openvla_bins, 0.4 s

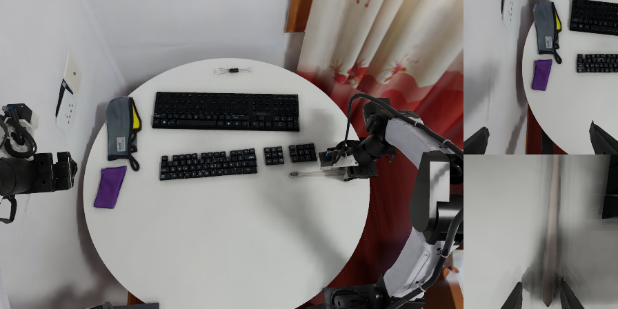R 310 49 956, -24 46 85, -10 -89 45, 33. L -345 28 651, -1 -5 100, 100 -8 0, 92. Camera 905, -2 -43 -90

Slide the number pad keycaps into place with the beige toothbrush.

127 116 89 121 128 129 95 128 128 128 128 128 128 255
